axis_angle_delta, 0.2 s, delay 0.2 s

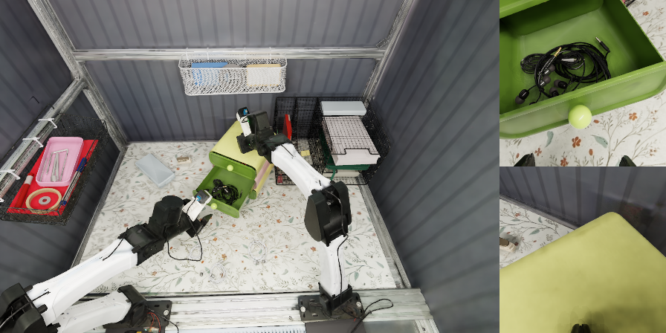R 536 -42 242, 73 37 -58, 45 -89 0, 0. L 275 101 161, 67 -47 -58, -68 -70 -22, 53. Camera -115 -48 877, 63 -2 -78, -3 -100 0

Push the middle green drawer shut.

right position: -0.6 -0.1 -1.4; rotation: -0.61 0.61 -0.51 0.5; gripper: 0.1
left position: -0.1 -0.3 -1.6; rotation: -0.80 -0.28 0.53 18.5; gripper: 5.4
